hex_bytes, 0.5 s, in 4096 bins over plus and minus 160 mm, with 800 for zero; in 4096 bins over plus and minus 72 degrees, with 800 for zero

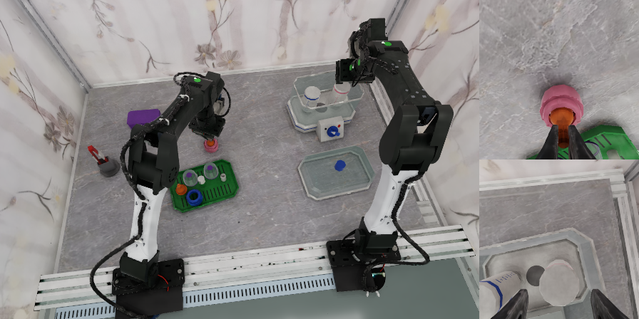R 332 696 664, 0 85 52, 100 0 1, 62. L -118 814 513, 0 100 0, 94 0 -34, 11. Camera 872, -2 89 47, 100 2 0

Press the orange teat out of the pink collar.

8008008008008008005B37D77F68717F97E8800FFF
